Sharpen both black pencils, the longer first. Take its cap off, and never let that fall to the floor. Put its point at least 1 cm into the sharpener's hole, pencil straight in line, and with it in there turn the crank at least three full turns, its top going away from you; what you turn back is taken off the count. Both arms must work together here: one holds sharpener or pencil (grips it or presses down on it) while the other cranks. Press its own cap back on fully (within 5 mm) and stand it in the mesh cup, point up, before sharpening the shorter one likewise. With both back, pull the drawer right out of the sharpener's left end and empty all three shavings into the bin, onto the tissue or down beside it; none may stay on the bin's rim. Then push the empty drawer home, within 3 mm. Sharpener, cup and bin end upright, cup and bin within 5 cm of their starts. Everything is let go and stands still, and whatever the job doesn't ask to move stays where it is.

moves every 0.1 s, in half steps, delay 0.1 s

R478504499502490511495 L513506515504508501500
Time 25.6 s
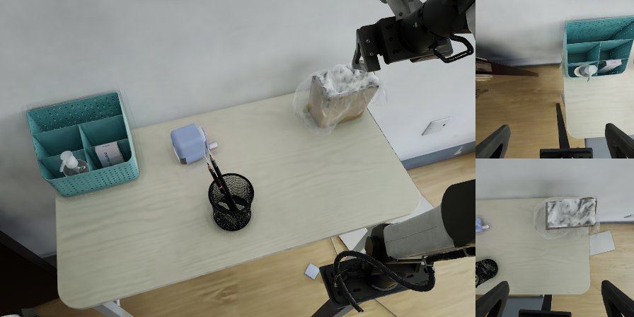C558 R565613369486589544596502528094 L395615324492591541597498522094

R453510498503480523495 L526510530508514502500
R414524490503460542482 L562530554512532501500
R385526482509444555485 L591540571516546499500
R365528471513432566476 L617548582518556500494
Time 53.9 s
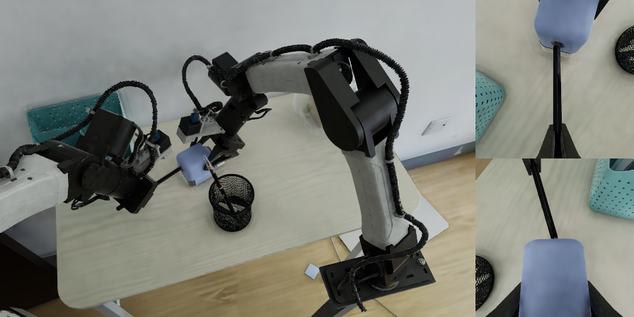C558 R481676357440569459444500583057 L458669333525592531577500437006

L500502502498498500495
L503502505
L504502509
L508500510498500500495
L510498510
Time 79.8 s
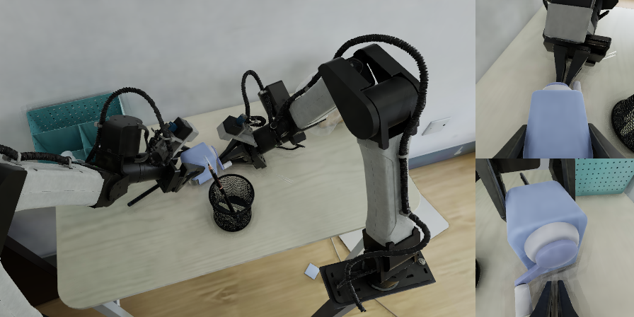C558 R492686362413543474473503596007 L480673355570554547556499417057

L498502502
L498502502
L498502502
L495504503
L495502503
R505498505500502502500 L496502501
R512498509500504502500
R527492516500510500500 L498502500500498500507
R536486522498512500500 L498500500
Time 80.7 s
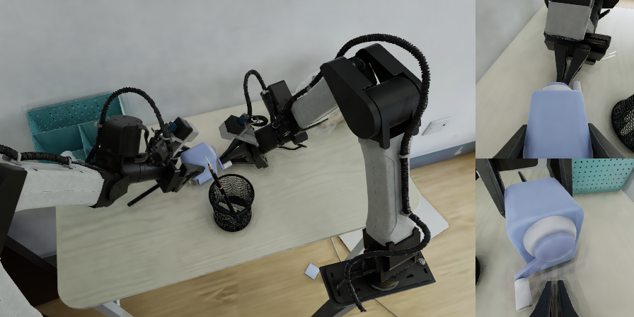C558 R494686363413543476475504597007 L480673355570554547556499417057

R533466519498510500526 L500500500500500500520
R525452516496508499526 L498500500500500500520
R514436503494502499540 L502488502503502497522
R504424499493500496532 L517442526519506490510
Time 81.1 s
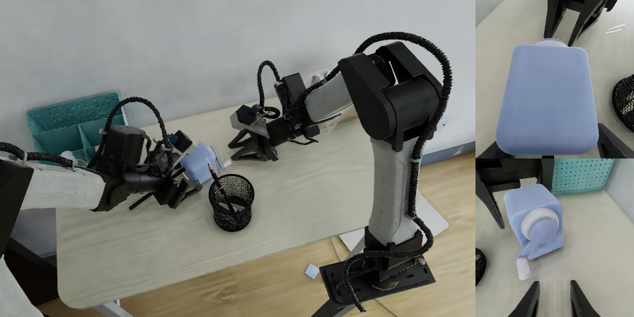C558 R500679366412544482482505598044 L476685347563567538559490420080

R497428497494494491538 L508420528525510489500
R493434496495490485522 L495416522522514490500
R484460486501478476513 L475418513521516496486
R483484474503468466500 L462422506519516498485
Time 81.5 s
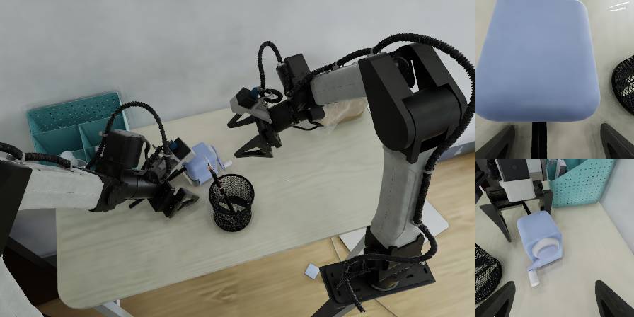C558 R500669367414547480480505598082 L473686345561571535558490419082

R473500466508456461500 L463432509523516499466
R469514463509452459500 L469440510525516497474
R470532469508456463500 L486442517530514494476
R473542474507462467500 L495442522530514492482
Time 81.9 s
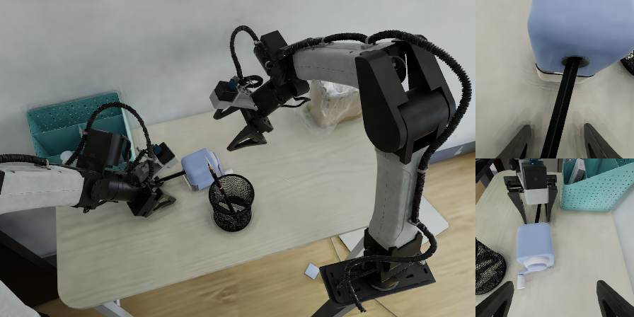C558 R494663366426561470462498592085 L463686341557576531556491418049

R470548479505472477500 L508440528529512488490
R463550484505482487500 L511440533527508487490
R458562479500490492500 L515440534526506485490
R452570477497494495500 L515438534526504485490
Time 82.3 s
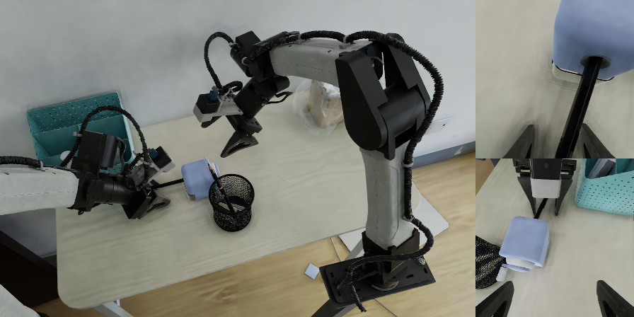C558 R488666361437569464448498586085 L461687340557577530554493416045

R459570479495498495500 L515438534526504485490
R470568479490502492500 L515438534526504485490
R480554488491504492500 L516440538526504485490
R485548495491502494500 L520442541525506487490
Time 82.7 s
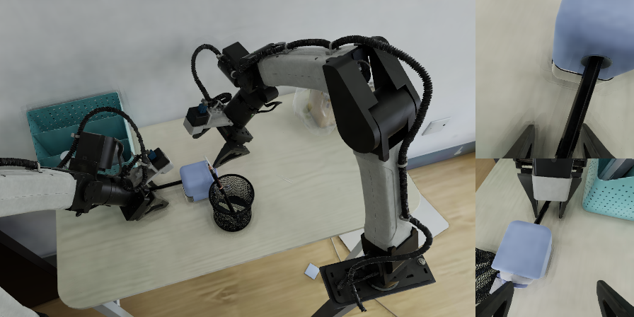C558 R485670358438569463447499585085 L460686339556577529554492416045

R487546495493500494500 L524444542527506487490
R487546493493500494500 L524446542525506487490
R487546493493500494500 L524448540525506487490
R487546493493500494500 L522456539523506489490
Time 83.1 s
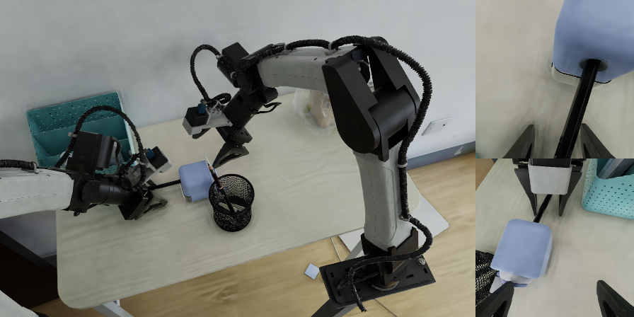C558 R485670359438569463448499585085 L460685339557576530554493416045

R487544493495498495500 L521460537522504490490
R491536494497498495500 L512476529515502495500
R500510500 L498504510
R502488509 L490520498496496507500
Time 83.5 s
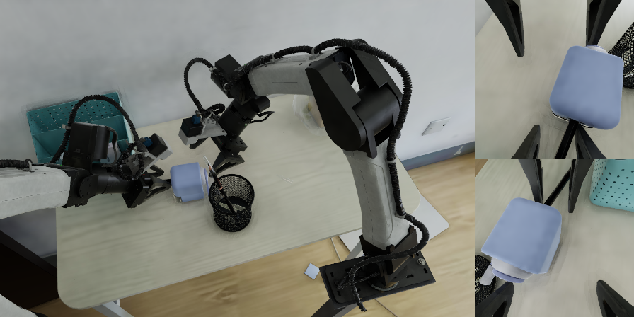C558 R483678357441570460447503584085 L464677345565567537551499414035

R505486507 L489522496494496509500
R503486505 L489522496494496509500
R501486504 L489522496494496509500
R500486502 L491522496494496507500
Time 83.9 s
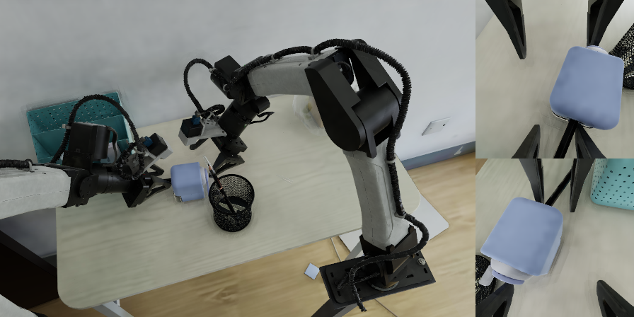C558 R483678357441570460447503585085 L464677345564567537551499414035

R499486504 L491520494495496505500
R499486504 L493518494493498505500
R499486504 L495516493493498503500
R499486504 L498512491494500501500
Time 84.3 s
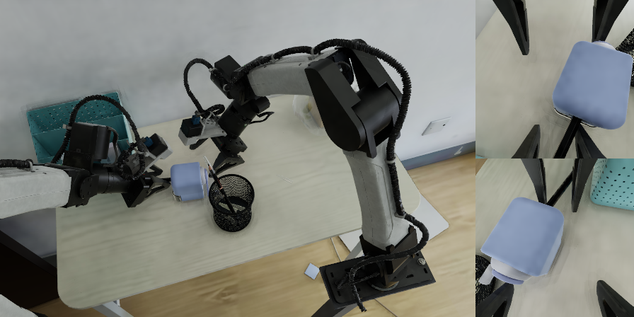C558 R483678357441570460447503585085 L463678345562569538552500415035

R500488502 L499506494
R500492502 L499504494
L499504494
L501502494
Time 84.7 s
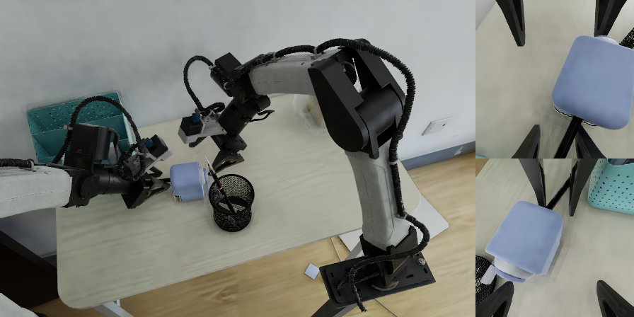C558 R482676357440570461447502585085 L462679345561570537552499415035

hold
hold
hold
R508494500496500499500 L502500490496506499500
R516488499494500499500 L502500482492510498500
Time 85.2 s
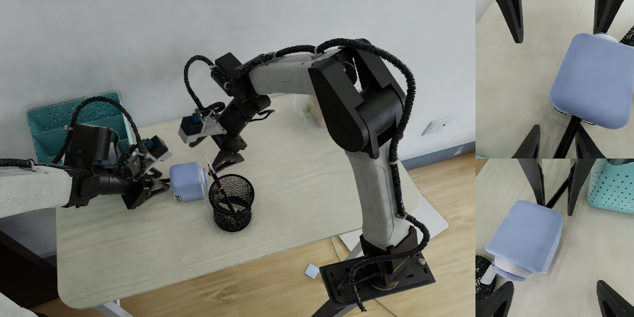C558 R482676357440570461447502585085 L462680345561570537552499415035

R529472506492500500500 L505492477490520500511
R538458512491500502500 L507482475492528500511
R542448521492500510500 L508470483496532499516
R544444524490500516500 L507466485498534500510
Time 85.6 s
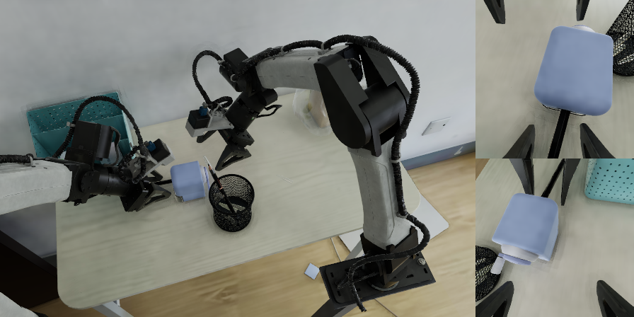C558 R487674361440570462450504586085 L463679342563572528544496410047

R536456516492498517500 L512462490500530498517
R527468510495496515500 L517458496503528497512
R509478496496494511500 L524460501506522493514
R500482490496494509500 L531462507509520488508
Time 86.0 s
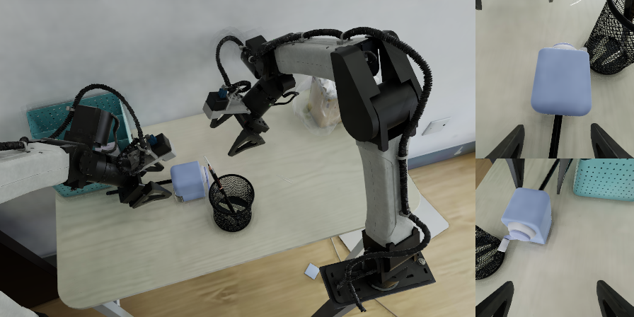C558 R494670366435566463452503588085 L465673342566572520532497405067

R495484487496494507500 L541476511512516482506
R494484489496494507500 L548486514513514478500
R494486489495496505500 L554496516514512474500
R496486489495496505500 L552500517512510474500
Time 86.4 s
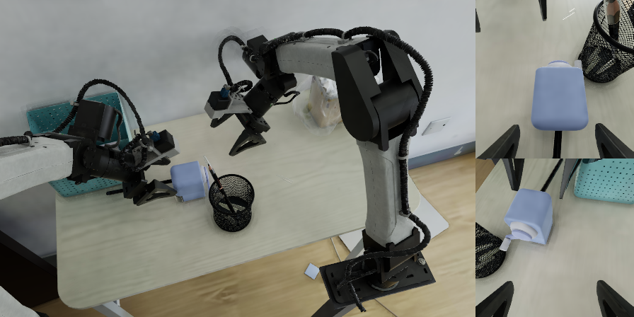C558 R494669366435565462451502587085 L469672343571568518525499403075

R496488491495496505500 L539506508505504478500
R497492493 L529510498499502484500
R497498495 L520506494499500487500
R498502498 L515500495498500489500
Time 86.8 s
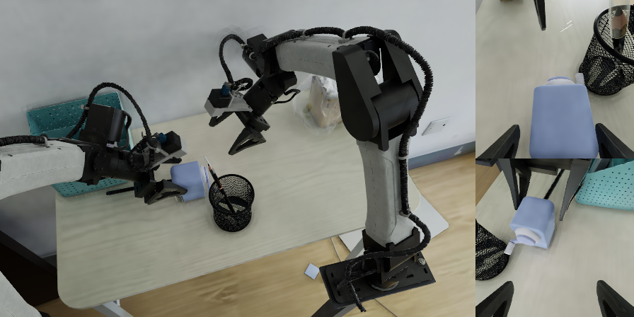C558 R493667365433563460450502586085 L473674345577562518522500403075

R500506498 L511498496498500491471
R500506500 L509498496497500493471
R500506500 L508500493497500493484
R500506500 L507500495497500493490
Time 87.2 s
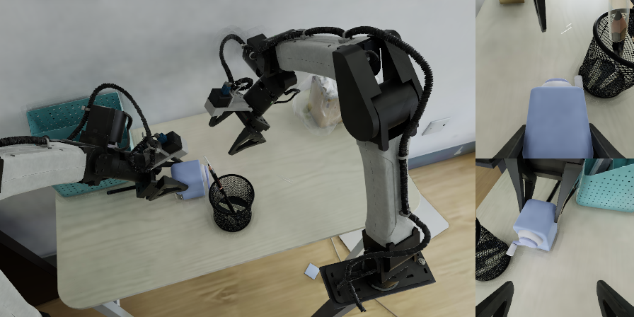C558 R493667365433563459449502586085 L474674345578561518522500403057

R500506500 L508500493497500495490
R500506500 L505500495497500495490
R500506500 L505500495
R500506502 L503500495
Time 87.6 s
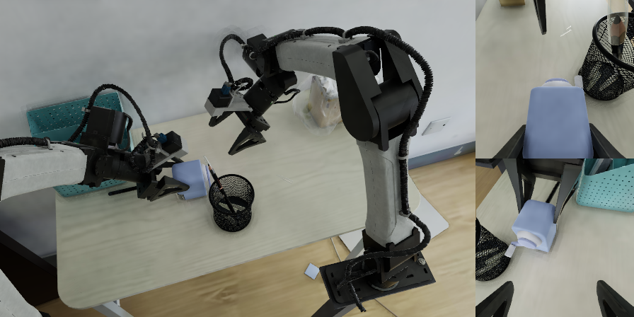C558 R493667365433563459449502586085 L475674345579559518523499403057

R500506502 L502498502500500500490
R500506502 L499496506502498502490
R500506502 L501490523505490503490
R500506500 L502486537509480504490
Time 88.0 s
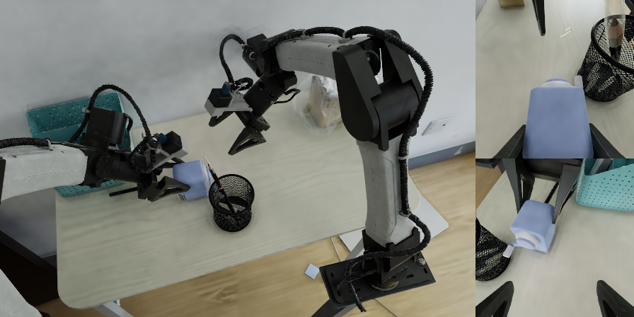C558 R493667365433563459449502586085 L475674345579558518523498403057

R500506500 L509484555511466504490
R500506502 L510482568513452505490
R502506502 L510486568511446504490
R502504502 L509488565508442502490
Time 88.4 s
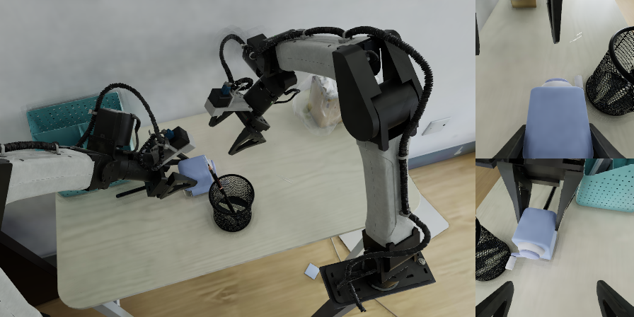C558 R493667365433563459449502586085 L479674348577559526534498406057

R500502500 L501494553503450503490
L495498544502460502490
L489504534502470502490
L484508527503480505490
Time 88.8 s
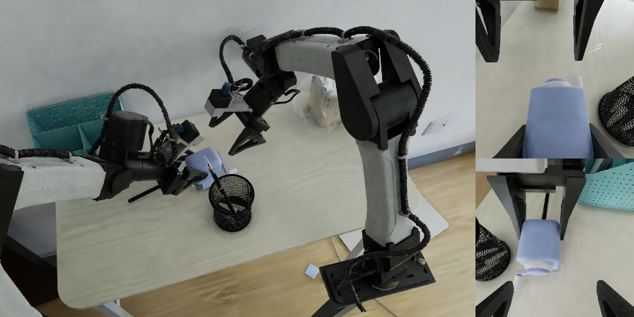C558 R493667365434563459449502586085 L482673352572558539550496413057

L485508523505484505490
L483508521505486507490
L484508519505488507490
L484508519504488509490
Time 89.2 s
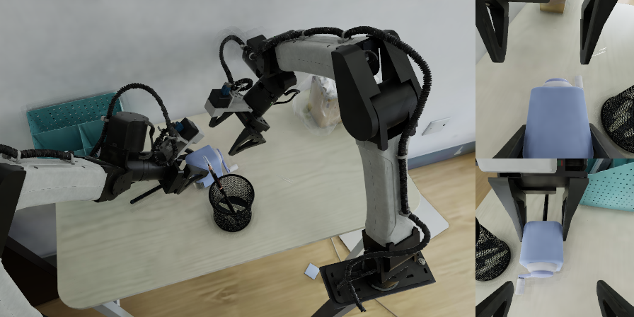C558 R493667365434563459449502586085 L482673353572557540551495414057

L484508517504490509490
L484508517504490509490
L484508517504490509490
L485508515503490507490
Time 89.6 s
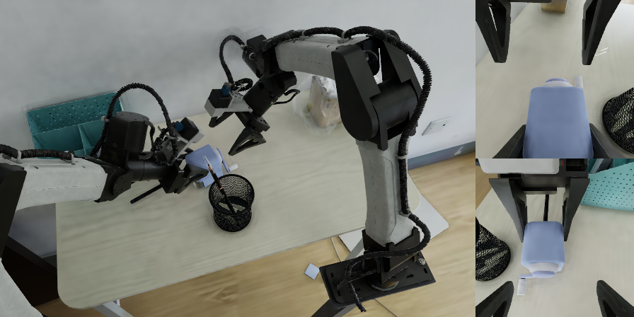C558 R493667365434563459449502586085 L482673353571558541552496415057

L488508510501494506490
L491506506501496504490
L494506501
L496506499
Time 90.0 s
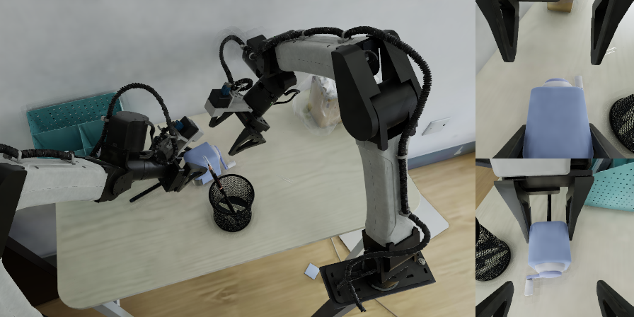C558 R493667365434563459449502586085 L481674355568558544555499416057

L498506498
L499506496
L499504496
L499504496
L499504496
L501504496
L501504496
L501504496
L498504498
hold
L500502498
L500500498498500500514
L500498498500500500513
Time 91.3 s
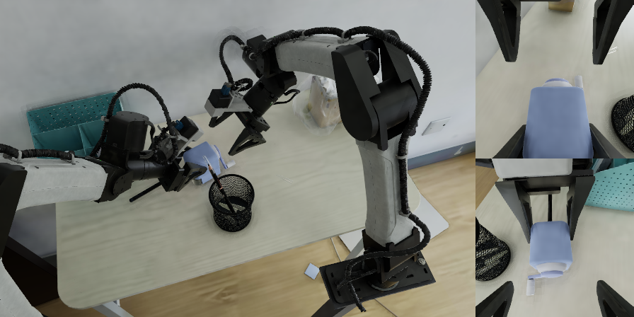C558 R493667365434563459449502586085 L481674355568559545555500417059

L498498500500500500521
L504482501505502497512
R498504498503498497500 L493474494505502497506
R497506495503496495500 L481472484502500498500
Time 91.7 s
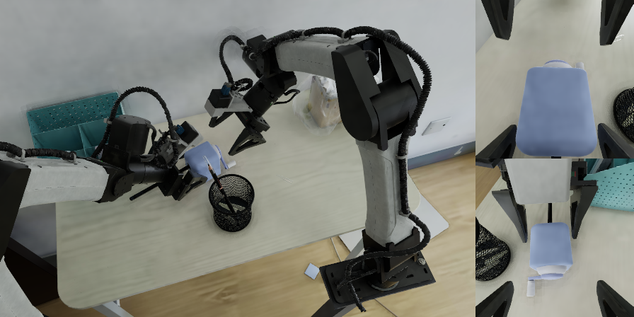C558 R494667365434563459449502586085 L479678353565564542557497418080

R490510492506492491500 L461470471502500502488
R481510486511488488500 L447460470503500503489
R467516481510486490500 L446456476509502504470
R459524479510488492500 L451464481514504503476
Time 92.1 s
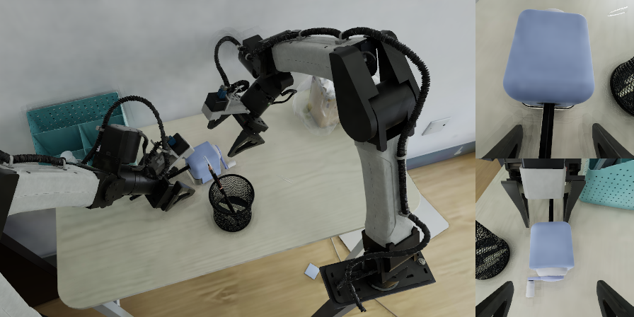C558 R492668364437566459447501584085 L472682346560571537558493419063

R459536481507492495500 L468472487514506501477
R459546483503498497500 L479472493515506499489
R471548482499500494500 L496458507517506496494
R483550476493502492500 L504448517520506494500
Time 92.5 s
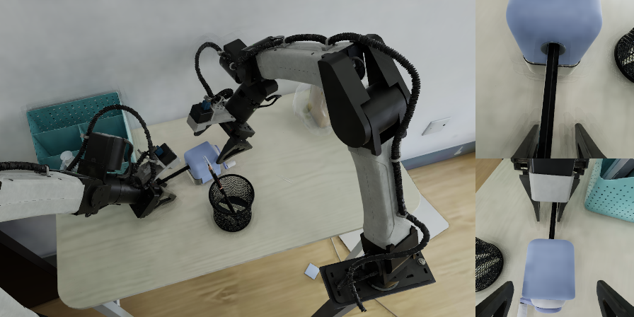C558 R485670360440569459442497581085 L465685341556575535559493419035

R496540483491502492500 L508446520520504492500
R501532488493504492500 L510446522521504490500
R502526492493502492500 L510444522521502490500
R504524491495502495500 L510444522521502490500
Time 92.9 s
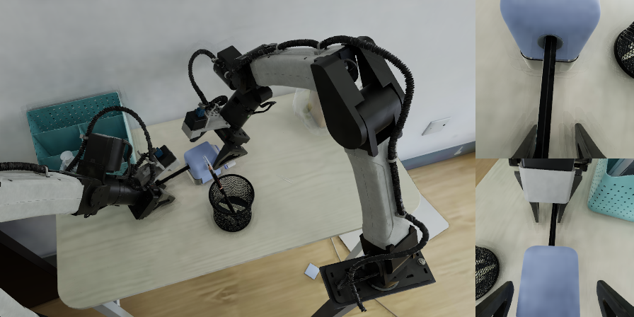C558 R484673359441569459442498581085 L464685341556576534558494419035

R504524491495502495500 L510450521519502490500
R504524491495502495500 L509464516514502493500
R502520490495500495500 L508480510509504494500
R501514494 L507490506505504495500
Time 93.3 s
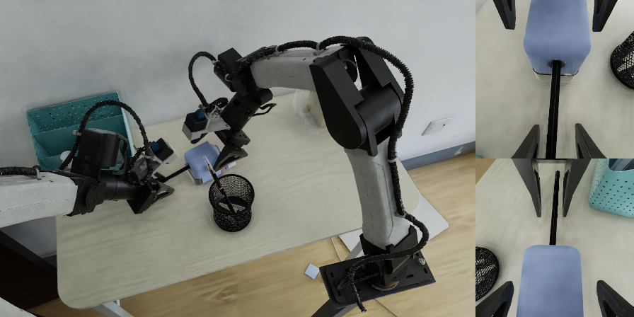C558 R484675358441569459443500582085 L465680343557572539558498419035

R501508496 L505492505
L503496503
hold
hold
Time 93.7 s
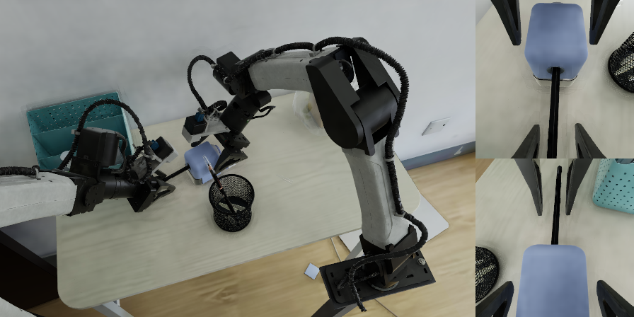C558 R484676358442570458442502582085 L465679344559570540557499418035

hold
hold
R502498498 L499502496495502503494
L496502491491506504494
R502498498500500500463 L496496499492510507490
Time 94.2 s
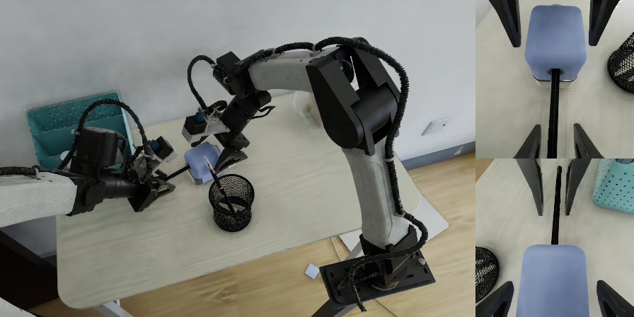C558 R484676358442570458442502582085 L465679343560570540556499417031

R502498498500500500463 L496488507494510507493
R502500498500500500480 L499486512497508505474
R502498498500500500492 L499496504495506503477
R502498498500500500492 L499506496493504503493
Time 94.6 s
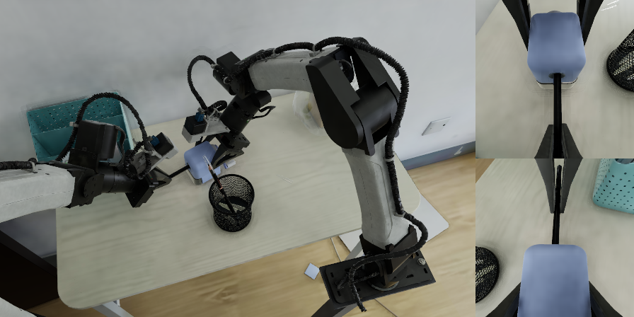C558 R484676358442570458442502582057 L465677345560571538553501415007

R502500498500500500492 L498506498493502503495
L500506498493500503495
L500506498491500502495
L500506498493500503495
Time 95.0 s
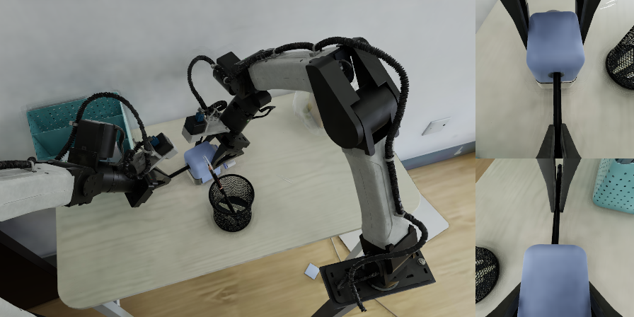C558 R484676358442569457442502582057 L465677345560571537552501415006

L500506498
L497508495
L493508492
L485508485496500499495
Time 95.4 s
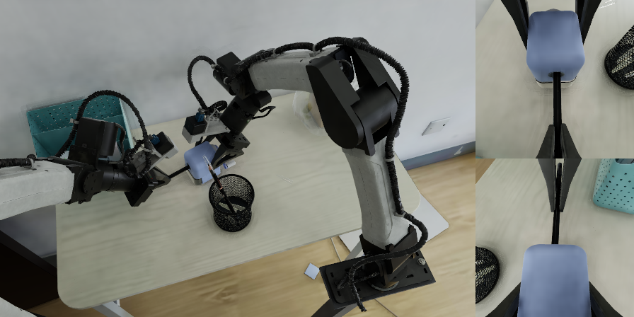C558 R484676357442569457442502582057 L465676344559572536552499415006

L476508479
L465508470
L461508461
L451508451496500501495
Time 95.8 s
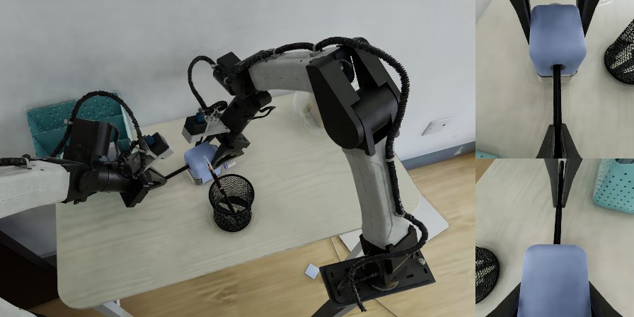C558 R484676357442569458442502582057 L462677343561572534551498414006

L447508444
R500498498500500500530 L447496440493500503495
R500500498500500500530 L454484437492502500495
R498496502502500500519 L470448449494502499495
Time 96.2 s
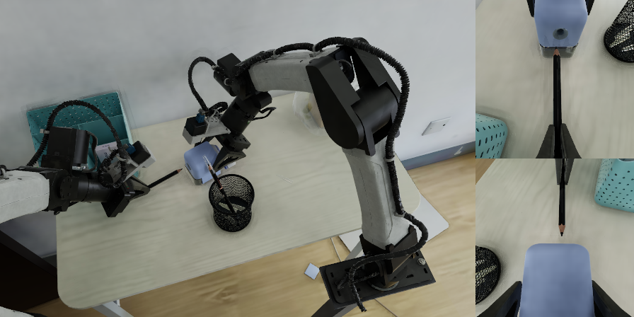C558 R485677357443570457442503582076 L453677338559573534553496416006

R492488509 L480426459
R502480509502500502500 L500410473493488492495
R510472510498500500500 L511400494495476485495
R526458524501502496500 L524418493483452472495
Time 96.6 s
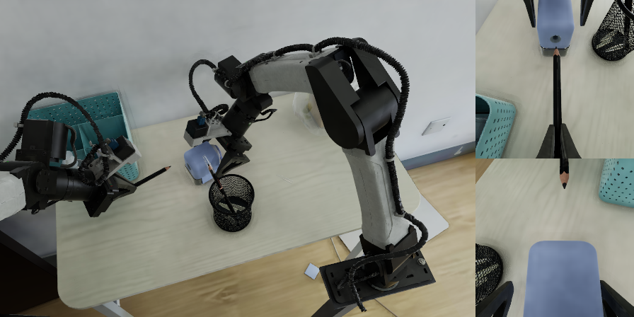C558 R486678356444570456442504582085 L450666335559573535555496417006

R537444538505504495500 L531436490471434461495
R547448557510522482486 L538450486461420455495
R552454564514536470486 L534460487455412452495
R560462554513556456475 L529470488453410451495
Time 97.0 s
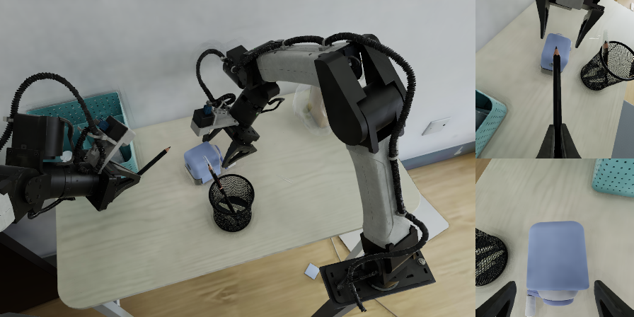C558 R491674361446574460447507585076 L456654332560568542572477434006

R568470547514572446482 L524474493455410452495
R595482522509584439474 L517478497464424460495
R617494507508592434482 L512480501473438466495
R625512488510594435481 L501488506485456476495
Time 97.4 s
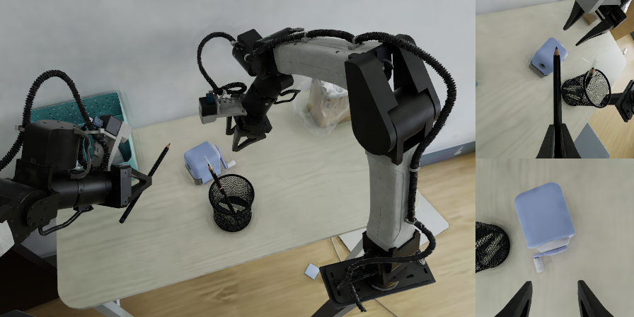C558 R502670365458588479477512597042 L463650329558566547581450469006

R625520480513596437490 L496492509495470487495
R612540464514592442494 L494494511502480492495
R594552461516590444500 L494494511505486495495
R560546466513572458500 L496494509507488497495
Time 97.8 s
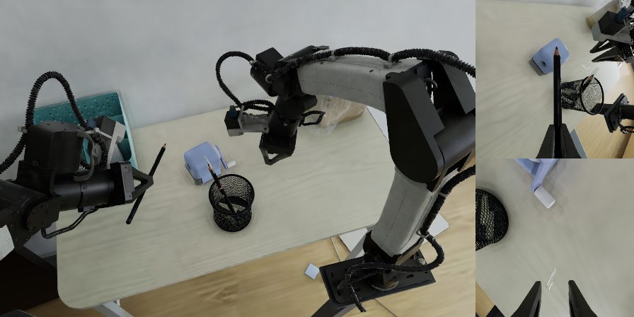C558 R523675355486599491524512596028 L463650328557567548581443483006

R538536477512558472500 L496494509509490498495
R518514504513540486500 L496494507509492498495
R504500517515524495500 L496494507506496499495
R495494522514514501500 L499494506
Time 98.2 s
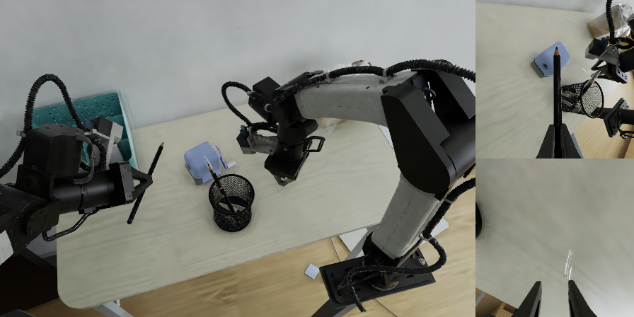C558 R530681348501600492548507587028 L463649329556565552581443485006

R494492519514508501500 L499498504
R494492519514504503500
R494492517512504502500
R495494513510502502500
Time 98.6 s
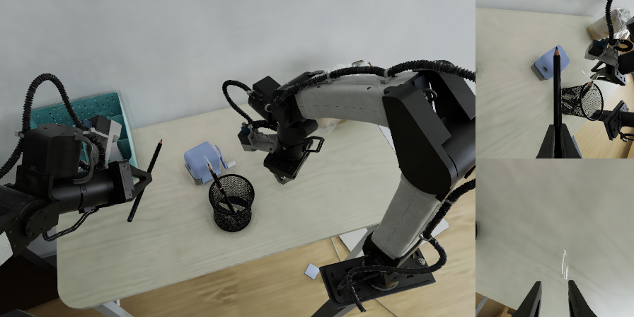C558 R529681350501600495552504586028 L463649330555564553581443485006

R496498509
R497502503
hold
hold
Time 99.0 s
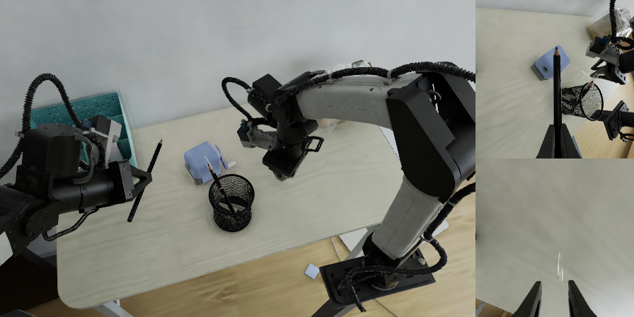C558 R529680351500600498552501585028 L463649330555564553581443485006

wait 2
R502504502
R501508504500498500500
R505516507502496502500
R508526510500492500500
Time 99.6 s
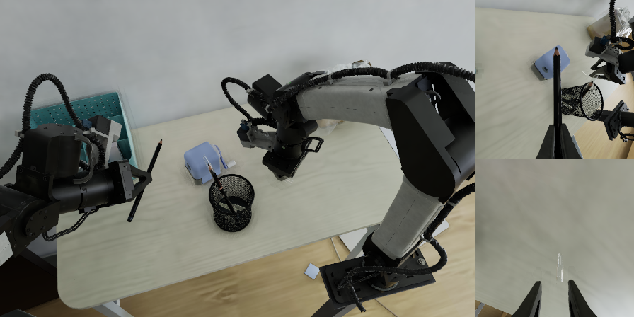C558 R529681351500600499552501585028 L463649330555564553581443485006

R510530508500492500500
R506532509500492500500
R507538508
R507540506
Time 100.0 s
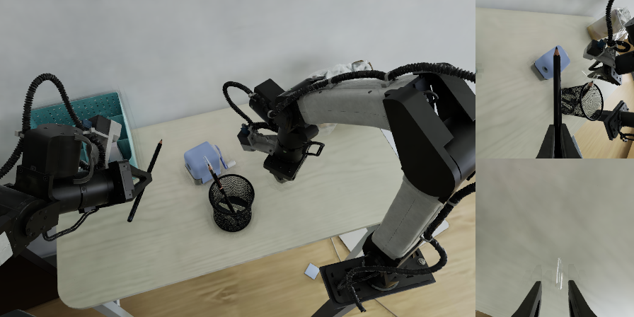C558 R529683351499600500550500587028 L463649330555564553581443485006

R510540502495498497500
R510536500493498494500
R508528502495498497500
R508522502495498497500
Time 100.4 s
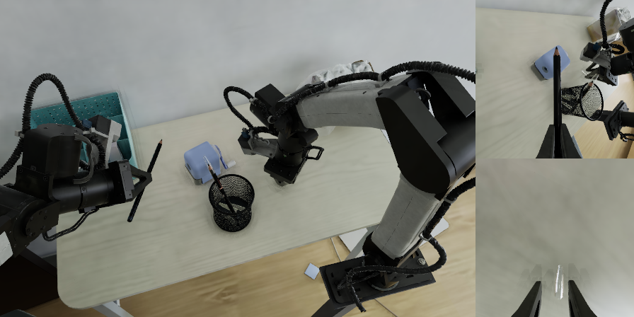C558 R529687351499600500549501587028 L463649330555564553581443485006

R508520500495498497500
R508518500495498497500
R511518498493498496500
R511518498493498494500
